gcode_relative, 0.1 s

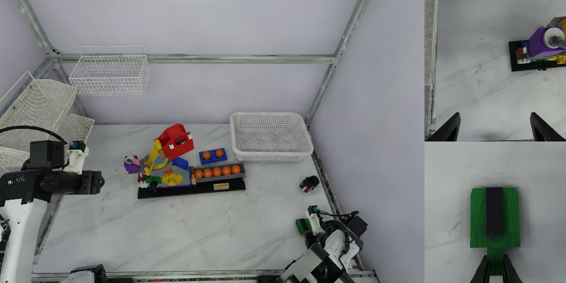R 149 -417 20, 37 4 -93, 8 -100 -1, 15. L 249 323 269, 52 -1 -86, -1 -100 1, 77. Camera -120 -41 891, 65 -2 -76, -2 -100 1

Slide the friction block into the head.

T1 G91 G1 X5.6 Y7.0 Z12.4 A0.4 B-0.3 C1.3 S0.0
T2 G91 G1 X6.7 Y-7.7 Z15.3 A0.1 B-1.6 C-2.9 S68.5
